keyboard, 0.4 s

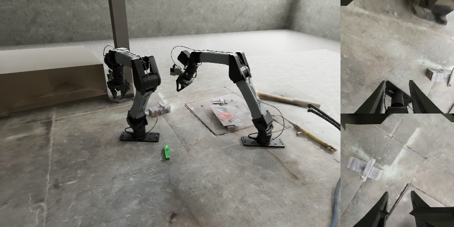R 63 550 1193, -37 90 21, 55 3 84, 49. L -277 520 1032, -13 97 18, 79 0 61, 49. Camera 675, 0 52 85, 100 0 0

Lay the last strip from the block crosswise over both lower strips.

R> a78 f1 s55 i5 e14 j8 x12
